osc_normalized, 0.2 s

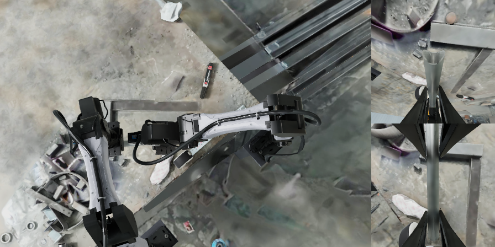R 253 40 98, 29 36 -89, 79 -61 2, 20. L 318 126 114, -13 -13 -98, 81 -58 -3, 20. Camera 91 57 1210, 13 -12 -99, -66 -76 0

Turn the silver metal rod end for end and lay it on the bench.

[0.001, 0.001, 0.000, 0.000, 0.001, -0.011, 1.00, 0.006, 0.004, 0.003, 0.005, 0.006, -0.013, 1.00]
